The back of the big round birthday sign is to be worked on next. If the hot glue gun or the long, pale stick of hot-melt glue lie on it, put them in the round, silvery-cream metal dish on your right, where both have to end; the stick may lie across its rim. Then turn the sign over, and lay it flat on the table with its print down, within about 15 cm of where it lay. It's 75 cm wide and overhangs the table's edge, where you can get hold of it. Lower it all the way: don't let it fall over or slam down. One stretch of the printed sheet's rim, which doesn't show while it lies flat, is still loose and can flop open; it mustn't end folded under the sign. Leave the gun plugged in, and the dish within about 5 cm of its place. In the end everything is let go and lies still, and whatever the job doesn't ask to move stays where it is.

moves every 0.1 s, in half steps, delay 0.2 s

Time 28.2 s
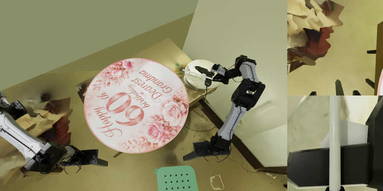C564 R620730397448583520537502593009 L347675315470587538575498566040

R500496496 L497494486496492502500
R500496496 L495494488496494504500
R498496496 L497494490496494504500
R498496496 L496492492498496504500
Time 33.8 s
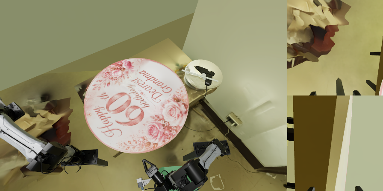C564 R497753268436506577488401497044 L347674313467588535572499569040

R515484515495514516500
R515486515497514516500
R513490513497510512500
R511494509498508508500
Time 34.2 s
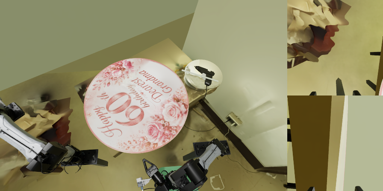C564 R498752269439504579494400500044 L347674313467588535572499569040

R506498506
R504500504
hold
hold
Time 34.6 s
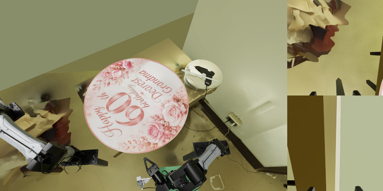C564 R499751270441502581498400501044 L347674313467588535572499569040

hold
hold
hold
hold
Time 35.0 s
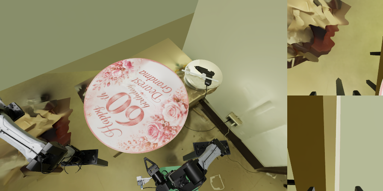C564 R499751270441502581497400500044 L347674313467588535572499569040

hold
R497500522500506500500
R497500544500512500500
R496498568500520500500
R499498580500524500500
R500496576500524500500
R504494568500522500500
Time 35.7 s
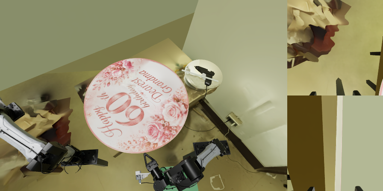C564 R498751280449502586497400500044 L347674313467588535572499569040

R505492552498518502491
R505490544498516504491
R502486532498512506491
R499482524496510506500
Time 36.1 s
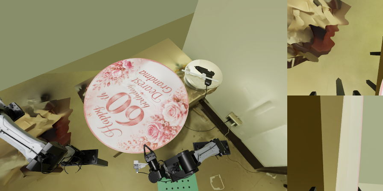C564 R499752291459502591494400500036 L347674313467588535572499569040

R497478516496508508490
R493476510496504508492
R493480510498504508489
R491484511498502506493
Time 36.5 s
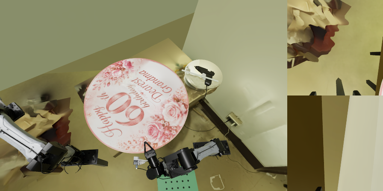C564 R500752294462502593494400500025 L347674313467588535572499569040

R491486513498502506491
R489490515498500504494
R491492511498500504484
R492496506498498502486
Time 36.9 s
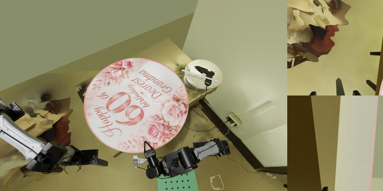C564 R499750296464502593497400501010 L347674313467588535572499569040

R492500504498498500494
R494500502500498498494
R494500502500498498494
R494500502
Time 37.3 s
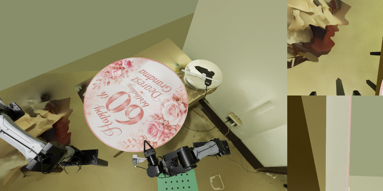C564 R499750297464502593498400501007 L347674313467588535572499569040

R494500500
R496500498
R496500496
R496500496
hold
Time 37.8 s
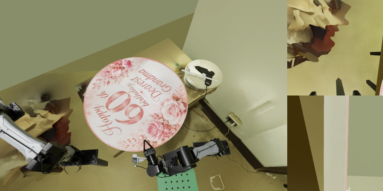C564 R499750297464502593498400502007 L347674313467588535572499569040

hold
hold
hold
hold
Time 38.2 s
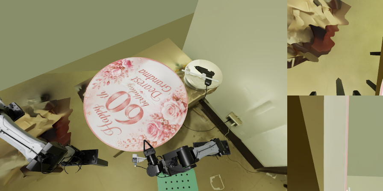C564 R499750297464502593498400502007 L347674313467588535573499569040

R505474490502496496494
R511450483502492494494
R515402483500492500494
R509356477496490506494
R503320476489492523494
R503298482482498543494
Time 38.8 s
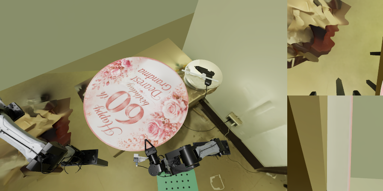C564 R500740296458504591492400501007 L347674313467588535573499569040

R516290495475506560494
R531296508474512566494
R539300516472518568494
R539298518470522572494
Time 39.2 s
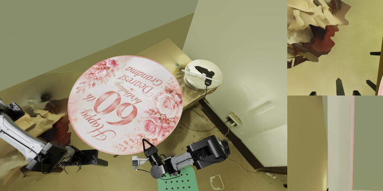C564 R497715293450506587506401510007 L347674313467588535573499569040

R548288525467524578494
R558278537465526586494
R575280544463526588494
R581284547465528588494
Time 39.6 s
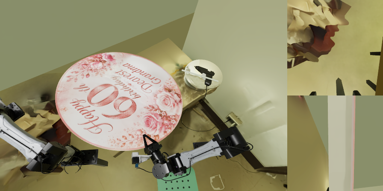C564 R499689293450507586527407523007 L347674313467588535573499569040

R587288549465528590494
R591292549465528590494
R589300547463528594494
R583304547462528598494
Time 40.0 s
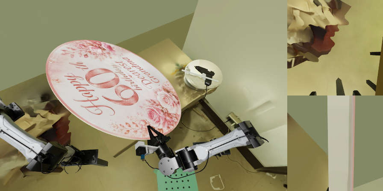C564 R505660298452506587556425536007 L347674313467588535573499569040

R577326548462530600494
R571346548464532600494
R561376545466532600494
R552400541466530600494
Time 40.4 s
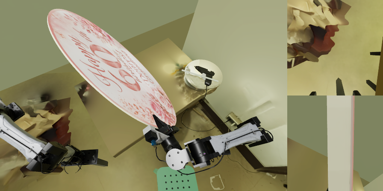C564 R509639302454506589576451542007 L347674313467588535573499569040

R550426533468528600494
R550434527466526602494
R549446521464524608494
R549454517463524614494
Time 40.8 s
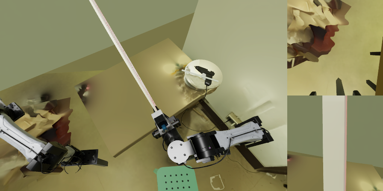C564 R509633305458505590588480542006 L347674313467588535573499569040

R551474519463524614494
R551492519465522614494
R551514519465522614494
R557516521463522620494
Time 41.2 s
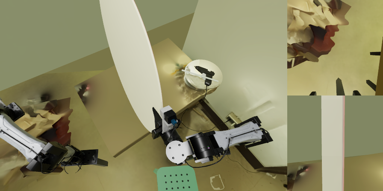C564 R508638304458506591590513541006 L347674313467588535573499569040

R557522521459522627494
R547540515459518627494
R541560512459514625494
R537574510461514624494
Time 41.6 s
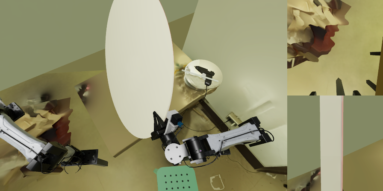C564 R510652306462504592583545533006 L347674313467588535573499569040

R533586510461512622494
R529592508461510620494
R524600507461510620494
R516606505461510622494
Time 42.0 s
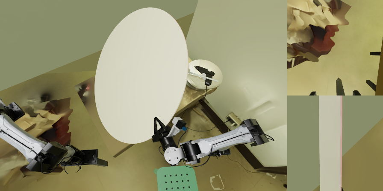C564 R513675307463503593563574523007 L347674313467588535573499569040

R514616503461512620494
R514618503463512618494
R516610501464512608494
R518602501468514602494
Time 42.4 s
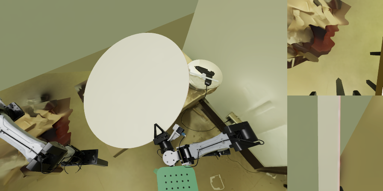C564 R514703307462504593538592512007 L347674313467588535573499569040

R520576503475514580494
R520560503484514561494
R520520503489514551494
R518492503490514543494
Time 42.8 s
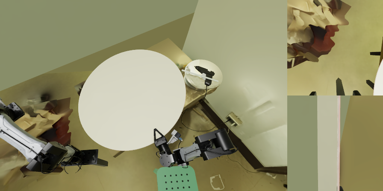C564 R514725307463505593516599501007 L347674313467588535573499569040

R518474503492514537494
R518468503494514534494
R518466503494514534494
R516464503496514532494
